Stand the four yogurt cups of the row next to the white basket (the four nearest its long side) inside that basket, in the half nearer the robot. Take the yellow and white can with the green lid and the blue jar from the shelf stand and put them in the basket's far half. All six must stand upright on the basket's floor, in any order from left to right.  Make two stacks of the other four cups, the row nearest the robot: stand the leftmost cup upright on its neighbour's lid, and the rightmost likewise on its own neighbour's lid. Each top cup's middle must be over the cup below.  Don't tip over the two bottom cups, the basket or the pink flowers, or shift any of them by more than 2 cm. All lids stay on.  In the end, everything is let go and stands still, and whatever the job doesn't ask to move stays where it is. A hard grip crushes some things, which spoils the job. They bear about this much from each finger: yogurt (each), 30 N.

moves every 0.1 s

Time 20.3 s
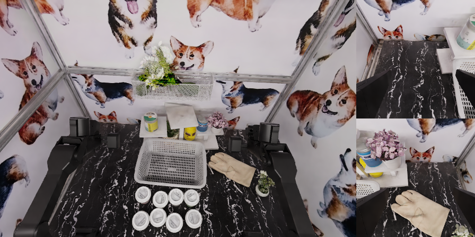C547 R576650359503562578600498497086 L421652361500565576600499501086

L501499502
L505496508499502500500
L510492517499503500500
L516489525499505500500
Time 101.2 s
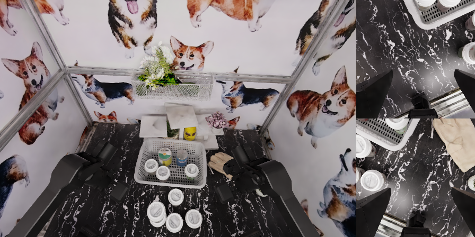C547 R556667313490597524591500542081 L441667314511597521588500453082

hold
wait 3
R499500501
R495502504499502500500
R488505508498504500500
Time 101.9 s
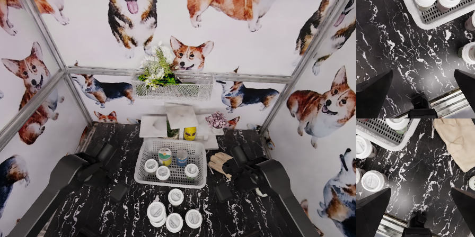C547 R554668314490597523592500540081 L441667313511597521588500453082

R480508512497506501500
R474510514497508501500
R468514515496509501500
R462518514495510500500
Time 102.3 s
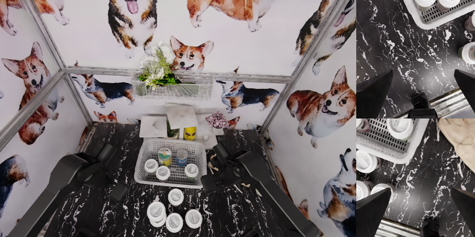C547 R544673320492598519596502530081 L441667313511597521588500453082

R457521511496511500500
R454524508497512500500
R452527503497511500500
R452528499497512499500
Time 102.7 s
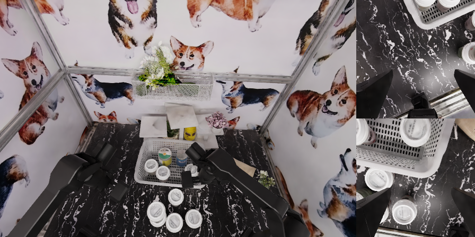C547 R528681323495599516599503516081 L441667313511597521588500453082

R453530495497511499500
R456530491498511499500
R461529488499509499500
R466526487500509499500
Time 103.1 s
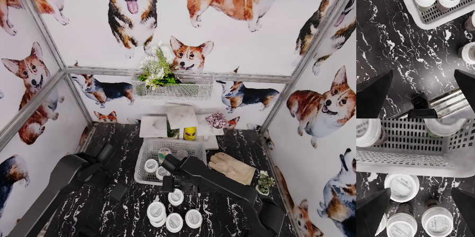C547 R510695320500599514600500499081 L441667313511597521588500453082

R472522488500507499500
R480517490500505499500
R489510493500503500500
R495504498
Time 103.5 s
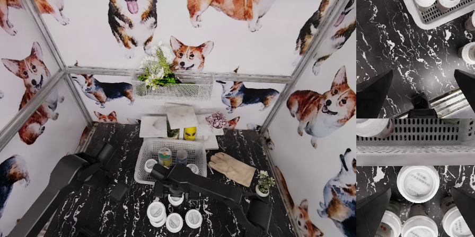C547 R503701317501599514600500493081 L441667313511597521588500453082

hold
hold
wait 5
R499510501
R497529503500501500500
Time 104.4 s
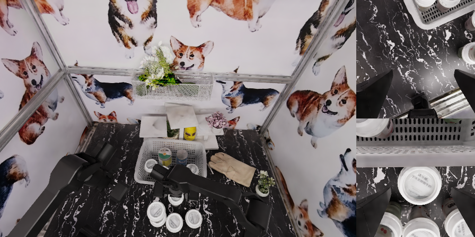C547 R502704317501599514600500493081 L441667313511597521588500453082

R497535503
R499521502
R500505501
hold
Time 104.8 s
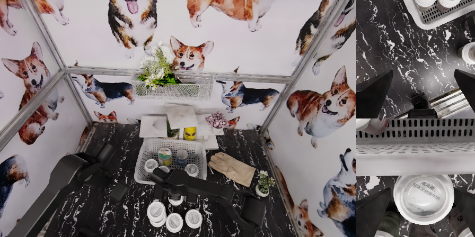C547 R502711318502599514600499492081 L441667313511597521588500453082

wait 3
R500500500500501500495
R500499500500501500495
R499500500500500500492
R500501500500500500492
